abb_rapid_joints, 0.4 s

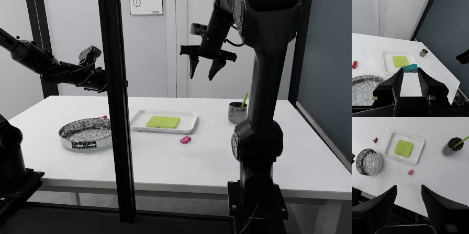R joints 13 75 -66 18 65 -8, 268 -167 247, 29 27 -92, 32 -93 -17, 52. L joints -30 72 -26 22 -21 -53, 291 93 204, 73 -58 -35, -44 -80 40, 36. Camera -580 -208 442, 92 13 -36, 13 -99 -1
T_ROB_R: MoveAbsJ [12.7,75.1,-66.0,18.3,65.0,-8.2], vmax, fine, tool0;
T_ROB_R: g_MoveTo 52.0;
T_ROB_L: MoveAbsJ [-30.3,71.6,-25.8,22.0,-21.1,-52.5], vmax, fine, tool0;
T_ROB_L: g_MoveTo 36.1;

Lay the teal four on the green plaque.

T_ROB_R: MoveAbsJ [10.9,70.6,-61.1,35.9,64.3,-2.8], vmax, fine, tool0;
T_ROB_R: g_MoveTo 51.5;
T_ROB_L: MoveAbsJ [-31.5,73.0,-24.8,33.0,-37.0,-52.6], vmax, fine, tool0;
T_ROB_L: g_MoveTo 0.0;
